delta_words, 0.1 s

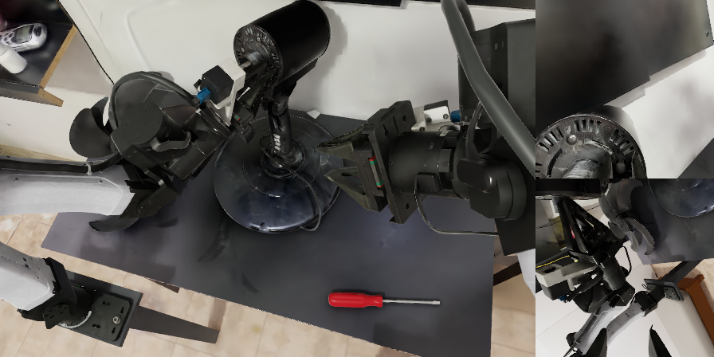R 21 372 203, -71 58 39, 27 75 -60, 29. L -63 419 380, 74 -17 65, 67 30 -68, 13. Camera 781, -12 89 44, 99 14 0

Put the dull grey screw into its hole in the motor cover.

R open 1 L left 8 up 5 near 13 tipright 1 close 1
